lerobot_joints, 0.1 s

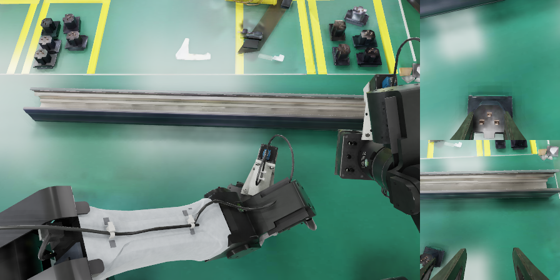R joints 13 54 49 -51 10 13, 248 -200 167, 58 -4 -82, -4 -100 1, 54. L joints -66 92 46 -20 -26 -45, 203 -41 34, 55 -15 -83, -26 -96 0, 32. Camera -5 1 699, 44 7 -89, 4 -100 -6
{"right_j1.pos": 13.3, "right_j2.pos": 53.8, "right_j3.pos": 49.1, "right_j4.pos": -51.3, "right_j5.pos": 9.8, "right_j6.pos": 12.7, "right_grip.pos": 59, "left_j1.pos": -66.0, "left_j2.pos": 92.2, "left_j3.pos": 45.5, "left_j4.pos": -20.1, "left_j5.pos": -26.0, "left_j6.pos": -45.0, "left_grip.pos": 34}

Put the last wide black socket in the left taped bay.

{"right_j1.pos": 13.3, "right_j2.pos": 53.8, "right_j3.pos": 49.1, "right_j4.pos": -51.3, "right_j5.pos": 9.8, "right_j6.pos": 12.7, "right_grip.pos": 59, "left_j1.pos": -65.3, "left_j2.pos": 87.0, "left_j3.pos": 50.9, "left_j4.pos": -28.2, "left_j5.pos": -25.7, "left_j6.pos": -44.3, "left_grip.pos": 0}
